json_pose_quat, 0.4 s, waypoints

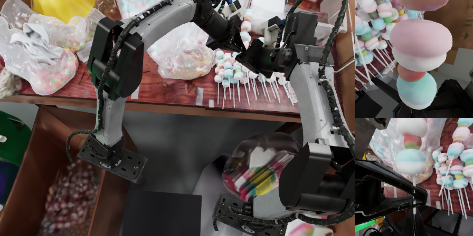R 377 -26 202, 26 66 -70, 19 -75 -64, 3. L 408 -21 202, 5 -82 -58, 2 -58 82, 3. Camera -65 -25 814, 32 14 -94, 40 -92 0
{"right": {"position": [0.377, -0.026, 0.202], "rotation": [0.353, -0.921, -0.040, -0.159], "gripper": 0.003}, "left": {"position": [0.408, -0.021, 0.202], "rotation": [0.460, 0.887, 0.023, 0.017], "gripper": 0.003}}

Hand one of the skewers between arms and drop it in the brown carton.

{"right": {"position": [0.376, -0.025, 0.201], "rotation": [0.349, -0.923, -0.043, -0.158], "gripper": 0.022}, "left": {"position": [0.406, -0.022, 0.204], "rotation": [0.462, 0.886, 0.021, 0.016], "gripper": 0.001}}
